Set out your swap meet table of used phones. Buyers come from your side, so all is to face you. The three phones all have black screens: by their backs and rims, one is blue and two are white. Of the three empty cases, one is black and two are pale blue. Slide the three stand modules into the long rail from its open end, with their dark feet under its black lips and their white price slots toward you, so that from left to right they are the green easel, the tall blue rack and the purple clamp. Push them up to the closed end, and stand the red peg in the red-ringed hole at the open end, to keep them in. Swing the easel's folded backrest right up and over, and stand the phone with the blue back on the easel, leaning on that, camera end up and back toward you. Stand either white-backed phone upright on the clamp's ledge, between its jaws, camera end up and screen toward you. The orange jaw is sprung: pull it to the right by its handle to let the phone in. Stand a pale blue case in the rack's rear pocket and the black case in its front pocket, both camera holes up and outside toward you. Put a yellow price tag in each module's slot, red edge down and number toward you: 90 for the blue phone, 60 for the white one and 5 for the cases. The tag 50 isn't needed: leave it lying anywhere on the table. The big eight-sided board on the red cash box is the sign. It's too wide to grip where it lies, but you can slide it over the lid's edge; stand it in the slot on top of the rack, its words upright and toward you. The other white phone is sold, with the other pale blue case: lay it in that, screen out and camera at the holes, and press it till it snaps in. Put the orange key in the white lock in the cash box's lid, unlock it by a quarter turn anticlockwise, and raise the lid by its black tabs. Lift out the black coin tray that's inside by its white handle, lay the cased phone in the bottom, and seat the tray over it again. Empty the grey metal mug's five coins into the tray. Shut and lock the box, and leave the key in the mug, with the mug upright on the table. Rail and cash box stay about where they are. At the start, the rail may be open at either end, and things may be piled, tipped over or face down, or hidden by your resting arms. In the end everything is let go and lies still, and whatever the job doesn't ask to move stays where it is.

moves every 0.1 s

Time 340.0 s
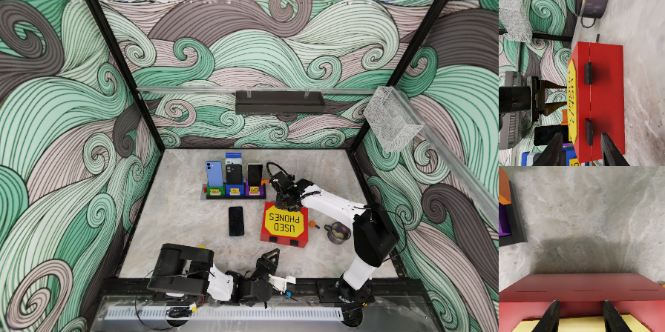C550 R540702364507593537598500482040 L526700312559522577495597476038

R500502499
R500502499
R500502499
R500502499
R500502499
R500502499
R500502499
R500502499
R500502499
R500502499
R500502499
R500502499
R500502499
R500502499
R500502499
R500502499
R499501494
R499500489500501500500
R498501485
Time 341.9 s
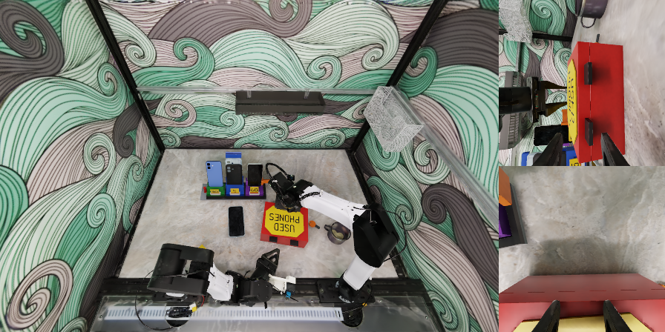C550 R540702364509592539598499481040 L526700312559522577495597476038

R498501480
R497501476496499502500
R497501473495498502500
R497501471494498502500
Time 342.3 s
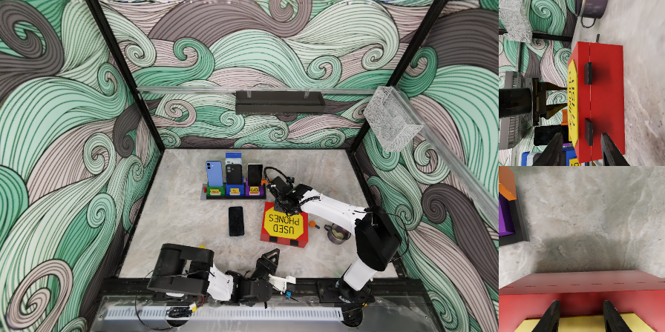C550 R538702361509590542598500480040 L526700312559522577495597476038

R498501471494499501500
R500501475493499501500
R501501476493499501500
R502501476493499501500
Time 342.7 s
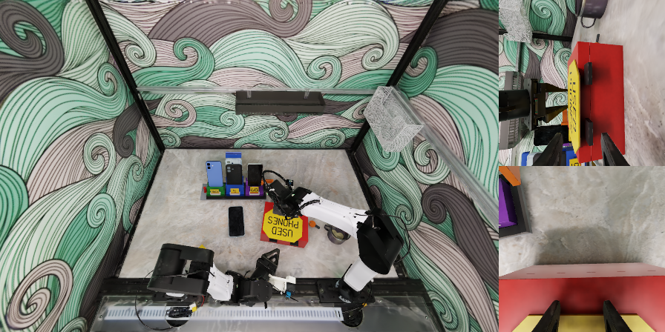C550 R537702358508590543598500481040 L526700312559522577495597476038

R502501474493499501500
R503501476493499501500
R503501477493499501500
R503501476493499501500
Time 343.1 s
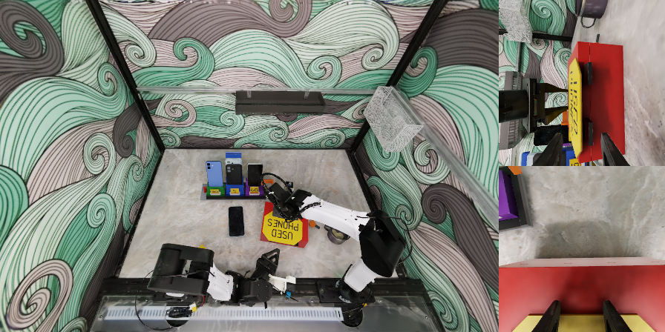C550 R537702356508590543598500482040 L526700312559522577495597476038

R502501477493499501500
R503501479493499501500
R504501482493500501500
R504501483493500501500
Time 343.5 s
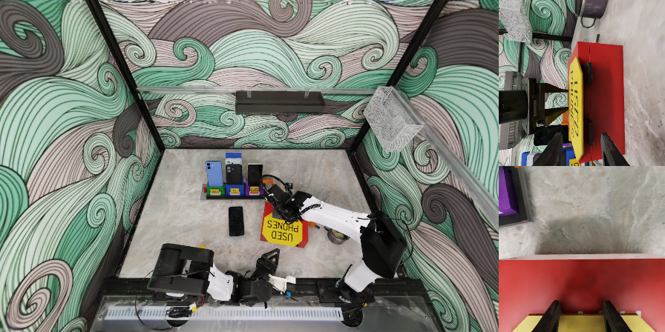C550 R536702354507590543598500482040 L526700312559522577495597476038

R504501483493500501500
R504501483493500501500
R504501483493499501500
R504501483493499501500
R504501483493499501500
R504501483493499501500
R504501483493499501500
R504501485494500500500
R503501490495500499500
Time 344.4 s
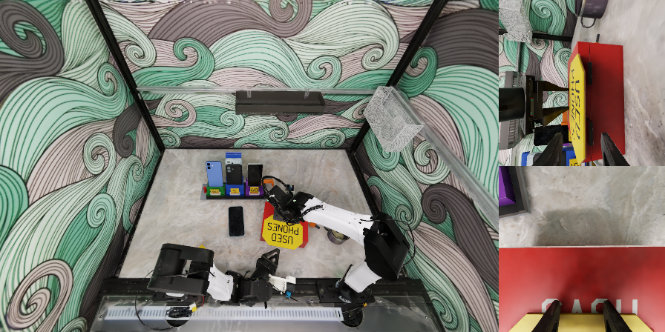C550 R537702351506592539598501482040 L526700312559522577495597476038

R502501494497500499500
R502501497
R503501497
R503501497 L506498503500505497500
R503501498 L513496505499510494500
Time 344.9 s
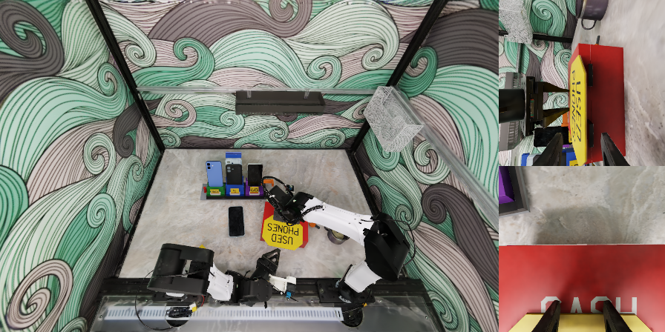C550 R537702351506592539598501482040 L527699312561521576497597475038

R503501497 L513500510500510495500
R503501497 L509508513500508499500
R503501497 L505513507501507502500
R503501497 L504513506501505503500
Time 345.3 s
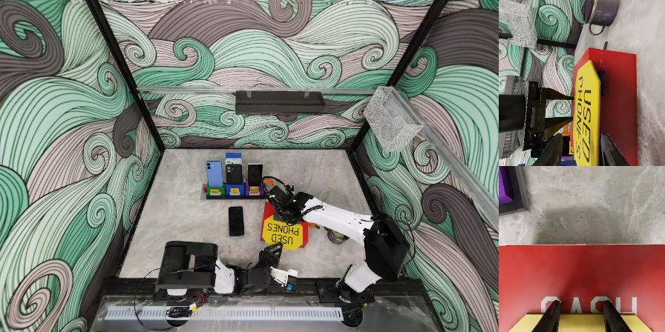C550 R537702351506592539598501482040 L530699317565519573499597475038

R503501497 L504512505500503503500
R503501498 L503513507500501504500
R503501498 L504511506500501503500
R503501497 L506510506
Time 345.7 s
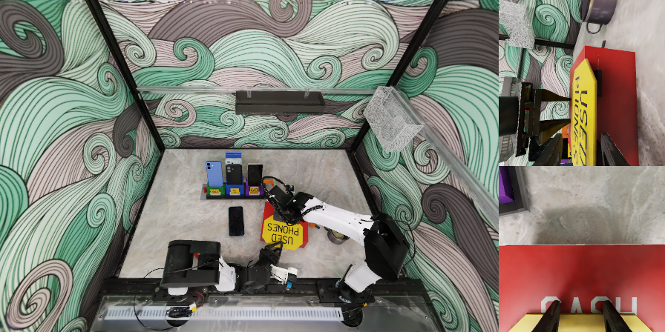C550 R537702351506592539598501482040 L531700319565520573498597475038

R503501497 L506509506501501502500
R503501497 L507508507
R503501497 L506507506500500501500
R503501498 L505505504
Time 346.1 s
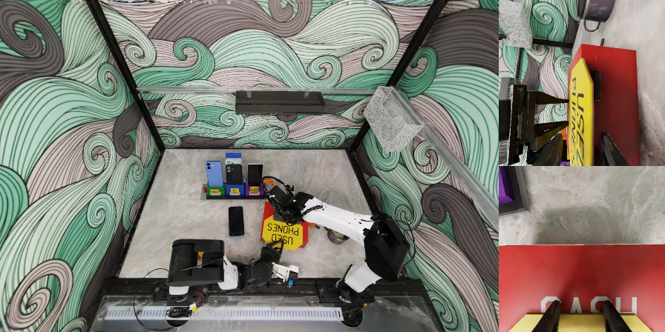C550 R537702351506592539598501482040 L532701321564521574497597475038

R503501498 L504505502
R503501497 L502506501
R503500497 L502507501
R503501498 L502507501
R503501497 L502507500
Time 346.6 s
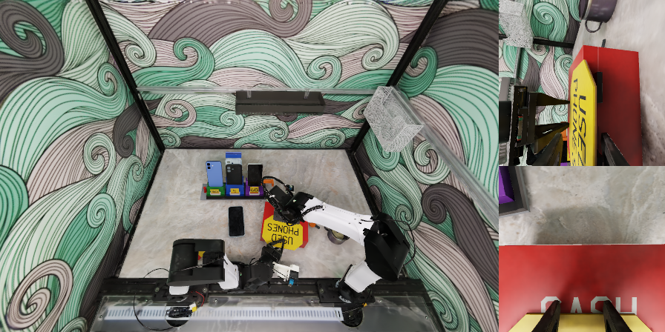C550 R537702351506592539598501482040 L532702322564521574497597475038

R503501497 L501506500
R503501498 L501503500
R503501498
R503500498
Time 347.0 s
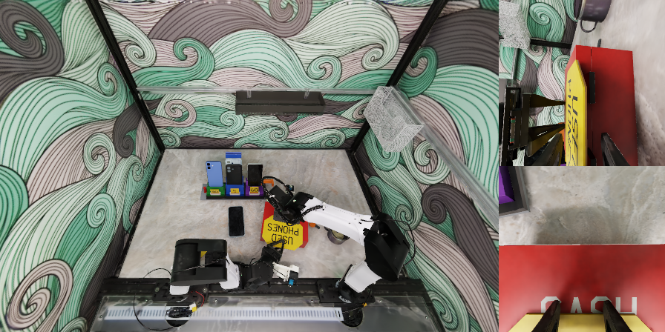C550 R537702351506592539598501482040 L532703322565522573496597475038

R503501497
R503501497
R503501498
R503501498
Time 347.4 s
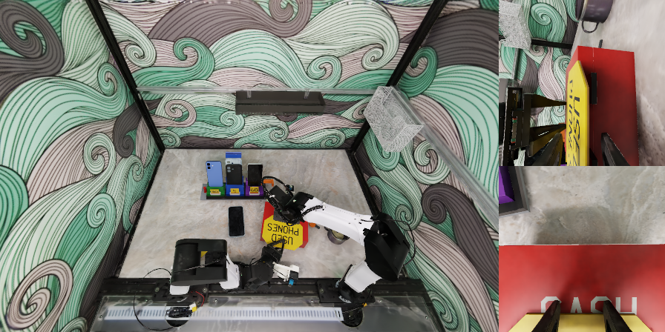C550 R537702351506592539598501482040 L533703322565521573496597475038

R503500498
R503501497 L499498500501500501489
R503501498 L499495501501500503489
R503501498 L499491501501500502488
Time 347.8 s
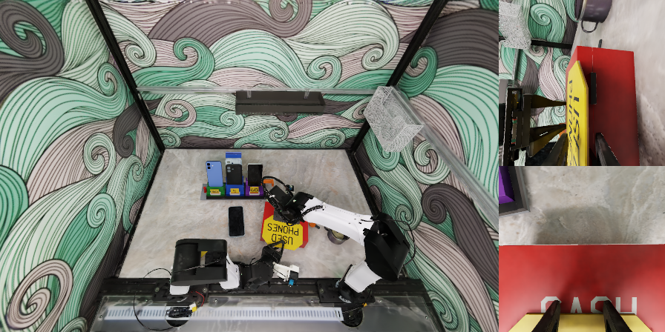C550 R537702351506592539598501482040 L533703322565522573495597476026

R503501498 L499488501500500502493
R503501498 L499484501500500500490
R503501498 L499482501500500500493
R503500498 L500483502500500499492
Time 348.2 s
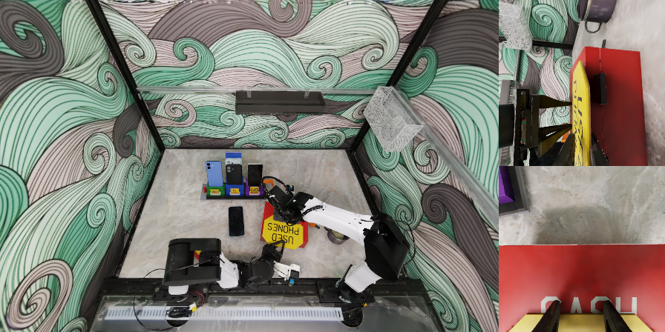C550 R537702351506592539598501482040 L533700322565522573495597476014

R503501498 L500482502501499498495
R503501497 L500486502501499498488
R503501498 L499489501500500499490
R503501498 L499492500
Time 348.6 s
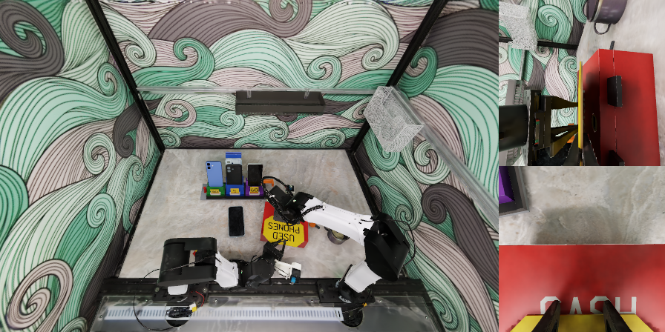C550 R537702351506592539598501482040 L533696322565520574496597477003

R502501498 L497497500
R502501498 L497498500
R502500498 L497498500
R502500498 L498498500
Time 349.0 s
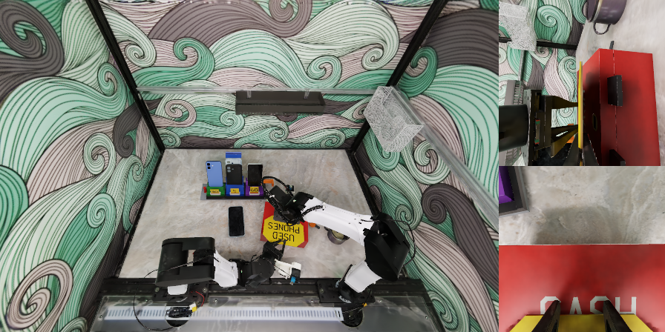C550 R537702351506592539598501482040 L533696322565521573496597476003

R502500498 L498498500
R502501498 L498499500
R502500498
R502500498
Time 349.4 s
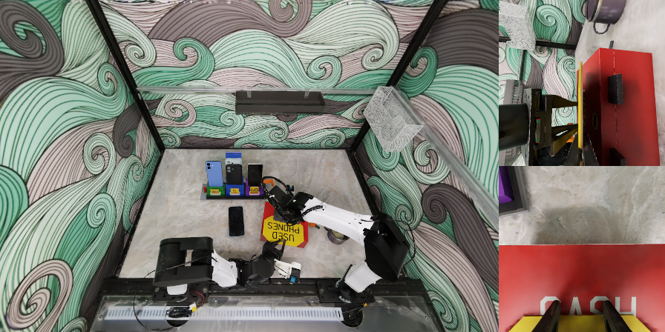C550 R537702351506592539598501482040 L533696322565521573496597476003

R502500498
R502501498
R502501498
R507489500496498497500
R511477503494496496500
R506461512496488501500 L499503500500500502498
R498450522502481507500 L497505500500499504498
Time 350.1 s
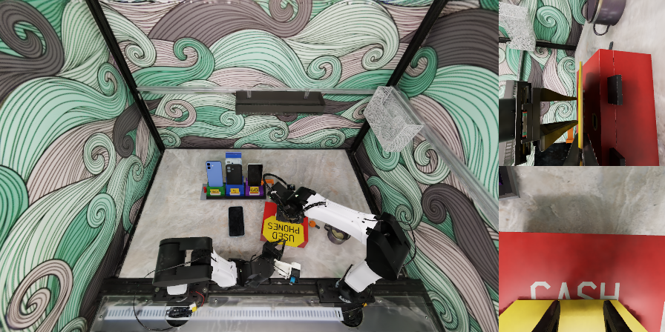C550 R540699349507596529599497487040 L533696322565521573496597475003

R494445528512472514500 L496498500499499505498
R493442527519466518500 L494491500499499507498
R498444524525463517500 L490486500494497504498
R501449523528463515500 L488484500489495500498
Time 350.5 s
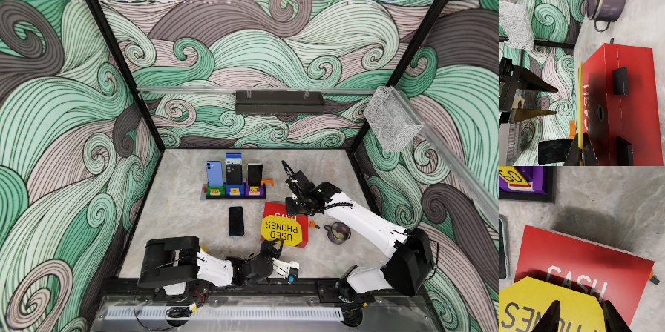C550 R542687351484593533598512514040 L530692322564525573494596473003

R502454523531465510495 L479487502481490495498
R501453525535467508495 L471490503474487492498
R498451524538469506500 L463491503470483489498
R497449522541471505500 L460491503468481487498
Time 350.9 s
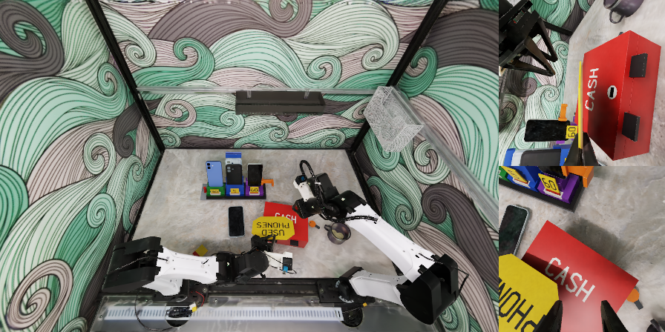C550 R547682350466584542589513544036 L521685323559534573511587452003

R492446520542472504500 L459492502467479486498
R490444517543473504500 L458492503465477485498
R485441515543474505500 L459492505463475483498
R483440513543475505500 L460491506461473482498
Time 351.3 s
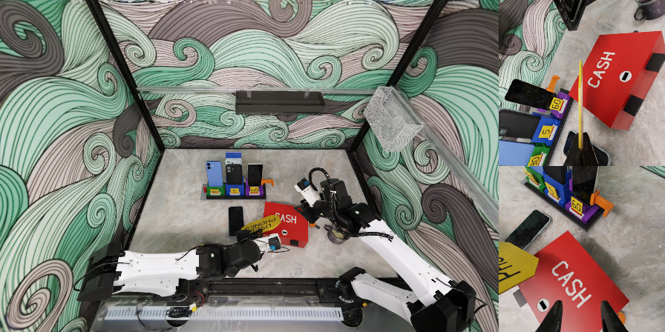C550 R545675348451571551573502568036 L509678326551546573541562433003

R479438509544476505500 L462491510461472480498
R476436507544477506500 L465491511461472479498
R474437504543480506500 L467492514463471478498
R473437502542482507500 L471492516464471478498
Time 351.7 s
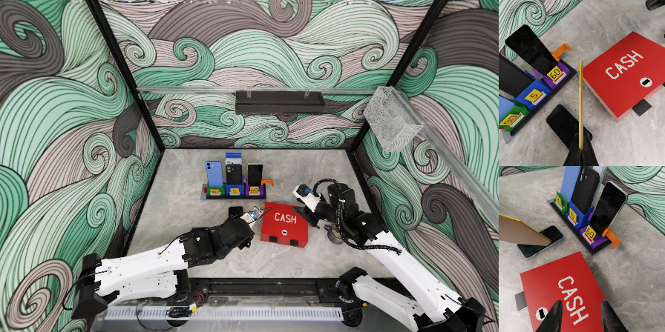C550 R540668346437555554556484581036 L497672333541559569574523436003

R478446502534487506500 L476493517466469477498
R485454504527492506500 L479494517467468477498
R491459509521497506500 L485499516468468478498
R494463511518499506500 L486502517468467479498
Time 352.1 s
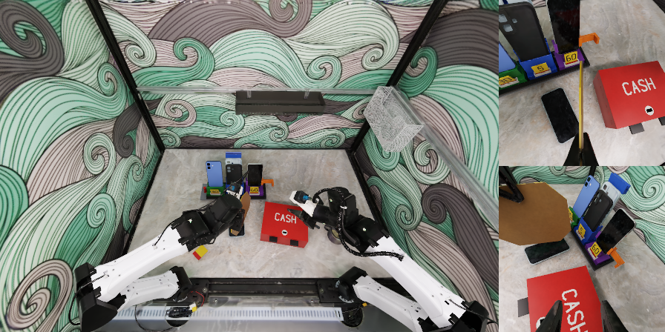C550 R536665343430548553547475585036 L489669341534570563593485466003

R496463513517500506500 L489503517468466479498
R497463513517501506500 L490502517468465479498
R497462516517503506500 L492502517469465479498
R498460519518504507500 L493503516469464479498
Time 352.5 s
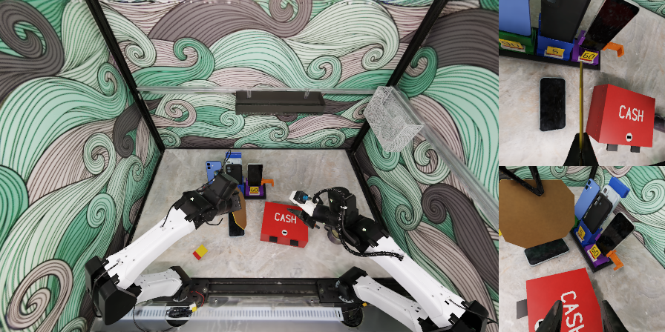C550 R535664343430547554546473584036 L485668350528579554591460511003

R486461521520505507500 L494505516470463480498
R473462523521506507500 L495505516470462481498
R461466522520504507500 L495505516472463483498
R458469523518505508500 L495504516473464484498
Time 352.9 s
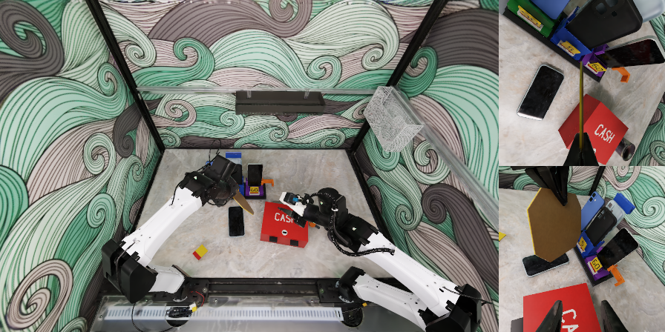C550 R525663344428543554542467584036 L483668359525586545568451555003

R458467522518505509500 L496504513477470487498
R457464521518505511500 L497503511481475490498
R456462520517504512500 L499502507487484494498
R456459520516504513500 L500501506491491496498
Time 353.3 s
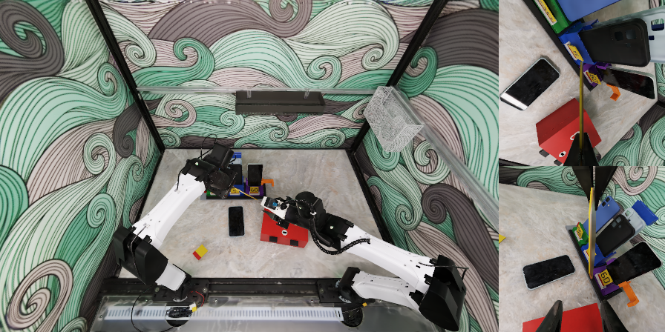C550 R512669344427544552537462585036 L481666365525588540546453575003

R463457519514503513500 L501502501493496499498
R469456517513503513500 L501504499494499500498
R481455516512504513500 L501506496494500501498
R488455515511504513500 L501506496494501502498
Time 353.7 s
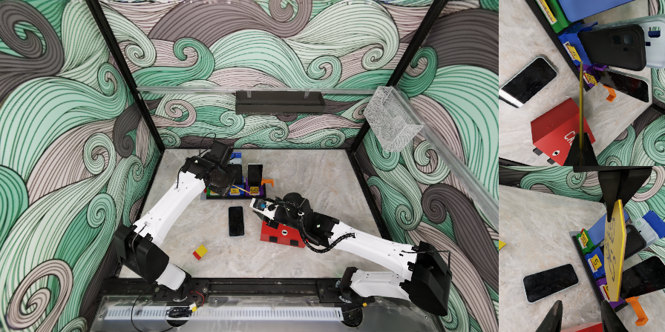C550 R504670344426543551535460585036 L481666366525588540542453577003

R492455516511505513500 L501506496495501502498
R493455516511505513500 L501506496495501502498
R493455516511505513500 L501506497496501501498
R493456515510505512500 L501504497497501501498
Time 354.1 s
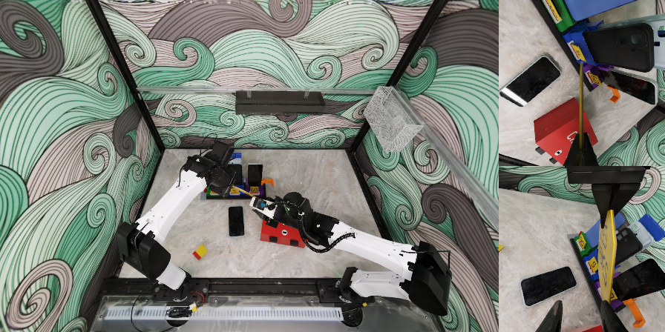C550 R504668346425540553537459583036 L481667365524590537543456579003

R494460513509504511500 L501501498
R496471510507503509500
R498483506505502506500
R499492503503501503500
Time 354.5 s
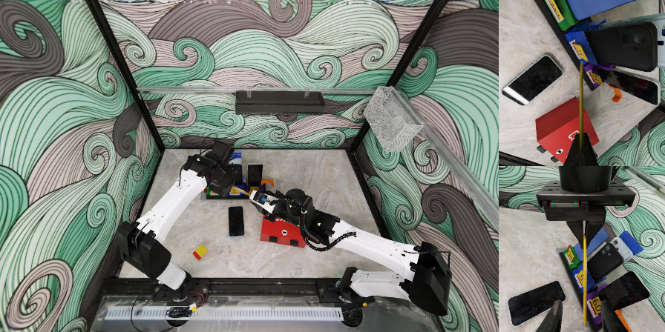C550 R502660348424531558543457579036 L481667365524590536543457579003

R499496501
hold
hold
R500502499
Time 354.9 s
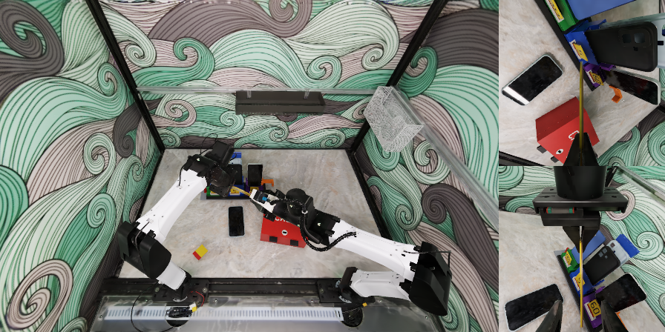C550 R502659349424529558544457579036 L481667365524590536543457579003

R500503499
R500502499
R500502500
R500502500
R500502500
R500502499
R500502499
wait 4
R495502505501498502500
R489501509502497504500
R485504510501497503500
R485503509501498502500
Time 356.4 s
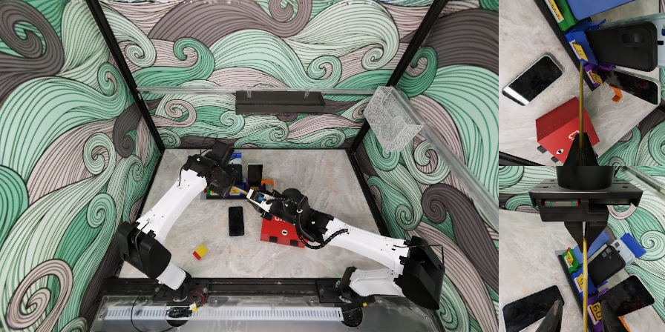C550 R499663351424530557543457580036 L481667365524590536543457579003

R489496506502498503500
R489489506502498504500
R489486506503498504500
R489486507503499504500
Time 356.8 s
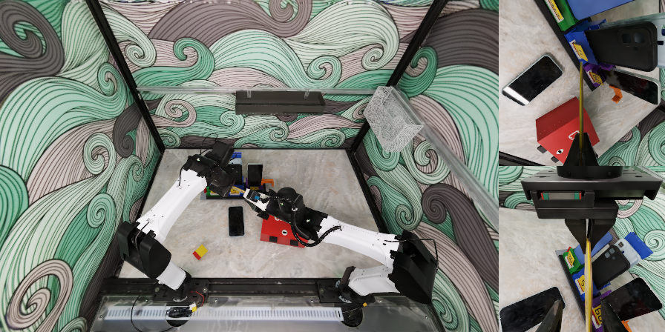C550 R497664353424531557543457580036 L481667365524590536543457579003

R491489505502499504500
R491491505502499503500
R491491505502499503500
R490490506502499503500
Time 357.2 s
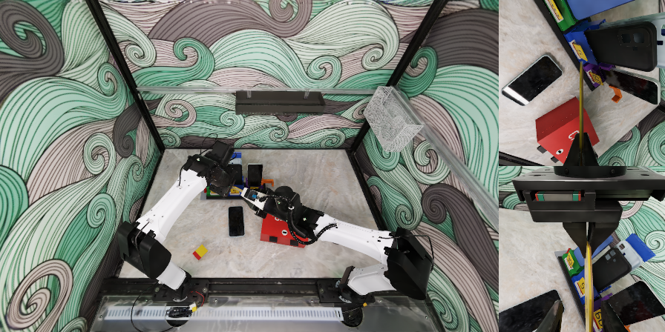C550 R495665354424531557543457580036 L481667365524590536543457579003

R492490504502498503500
R494489502502498503500
R496489501502499503500
R496489501502499503500
R496489501502499503500
